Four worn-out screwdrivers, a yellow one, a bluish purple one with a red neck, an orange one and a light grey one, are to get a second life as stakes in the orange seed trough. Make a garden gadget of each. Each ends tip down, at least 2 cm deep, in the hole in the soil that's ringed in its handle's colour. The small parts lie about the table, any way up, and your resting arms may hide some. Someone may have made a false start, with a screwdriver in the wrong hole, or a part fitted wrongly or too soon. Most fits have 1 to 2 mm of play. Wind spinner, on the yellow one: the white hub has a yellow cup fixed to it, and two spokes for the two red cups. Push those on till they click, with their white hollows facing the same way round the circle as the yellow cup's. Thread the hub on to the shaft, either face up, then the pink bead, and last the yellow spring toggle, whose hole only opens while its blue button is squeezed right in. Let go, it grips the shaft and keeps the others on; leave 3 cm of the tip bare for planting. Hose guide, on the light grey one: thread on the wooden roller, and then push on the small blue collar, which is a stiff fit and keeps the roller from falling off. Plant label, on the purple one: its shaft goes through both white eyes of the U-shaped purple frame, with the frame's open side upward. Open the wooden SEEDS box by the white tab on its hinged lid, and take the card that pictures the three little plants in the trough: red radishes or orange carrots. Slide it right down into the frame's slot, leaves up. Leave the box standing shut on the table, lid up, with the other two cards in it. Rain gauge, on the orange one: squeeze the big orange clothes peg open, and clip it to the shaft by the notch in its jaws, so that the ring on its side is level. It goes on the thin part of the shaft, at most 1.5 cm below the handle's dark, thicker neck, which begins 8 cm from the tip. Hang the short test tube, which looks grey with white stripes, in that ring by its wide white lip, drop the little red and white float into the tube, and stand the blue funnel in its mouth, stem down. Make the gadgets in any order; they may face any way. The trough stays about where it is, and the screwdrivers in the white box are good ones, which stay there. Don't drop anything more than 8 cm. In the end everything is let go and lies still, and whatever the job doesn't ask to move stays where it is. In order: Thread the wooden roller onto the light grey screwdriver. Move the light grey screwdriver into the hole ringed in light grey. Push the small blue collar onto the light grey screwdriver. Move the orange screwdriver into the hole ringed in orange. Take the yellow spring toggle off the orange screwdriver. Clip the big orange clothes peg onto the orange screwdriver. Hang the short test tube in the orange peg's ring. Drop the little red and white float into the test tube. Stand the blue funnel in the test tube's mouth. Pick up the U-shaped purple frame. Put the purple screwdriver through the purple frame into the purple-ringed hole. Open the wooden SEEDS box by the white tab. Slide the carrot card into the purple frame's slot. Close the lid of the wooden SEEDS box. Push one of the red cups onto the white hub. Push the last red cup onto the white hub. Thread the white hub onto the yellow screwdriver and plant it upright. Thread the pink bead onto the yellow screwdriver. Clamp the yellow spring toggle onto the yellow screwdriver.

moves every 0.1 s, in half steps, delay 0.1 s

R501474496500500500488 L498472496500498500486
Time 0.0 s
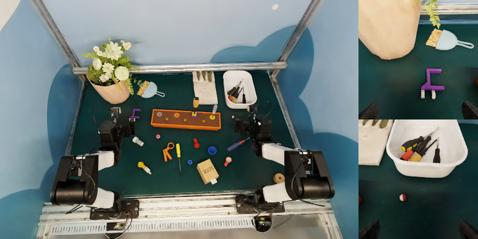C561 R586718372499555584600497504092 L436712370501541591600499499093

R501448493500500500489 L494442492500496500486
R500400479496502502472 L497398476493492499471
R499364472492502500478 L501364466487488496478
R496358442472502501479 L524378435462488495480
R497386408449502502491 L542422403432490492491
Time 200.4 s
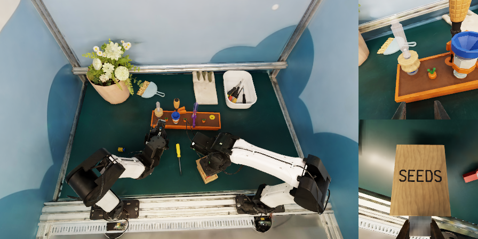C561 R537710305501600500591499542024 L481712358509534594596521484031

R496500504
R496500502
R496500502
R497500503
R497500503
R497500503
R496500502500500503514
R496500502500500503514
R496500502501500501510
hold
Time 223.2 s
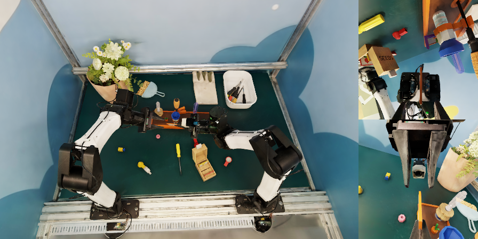C561 R499696352403516517511465593002 L486693353586551509511466593031

L510514507
L503510508
L503510511502496504500
L508514510499494504500
L512518508499496504500
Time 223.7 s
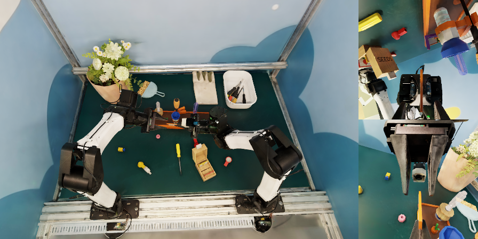C561 R499696352403516517511465593002 L489694353585551509511465593031

L516522509
L516524509
L516524509499494501500
L513522509
L513520509501496501500
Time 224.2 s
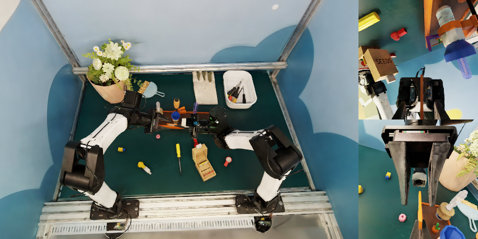C561 R499697352403516517510465593002 L493697353585552509511466593031

L509514511
L505512510
L500512508
L499512507
L499512507
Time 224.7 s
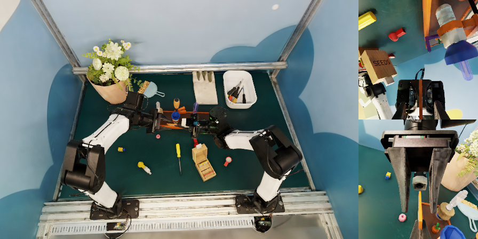C561 R499697352403516517510465593002 L494697354585551509511464593031

L499512507
L499510504
L500506503
hold
hold
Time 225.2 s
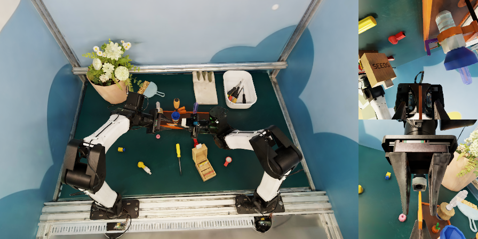C561 R499697352403516517510465593002 L494699354585552510510465593031

hold
hold
hold
L499500499500500500469
L499500499500500500469
L499500499500500500487
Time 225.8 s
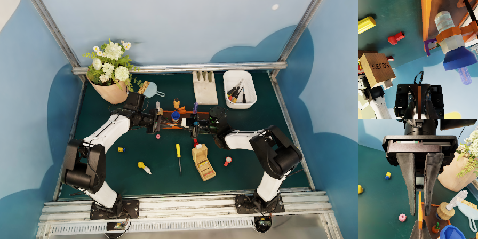C561 R499697352403516517510465593002 L494699354585552511510465593008

hold
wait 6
R500498500500500500515
R500498500500500500515
R500498500500500500512
hold
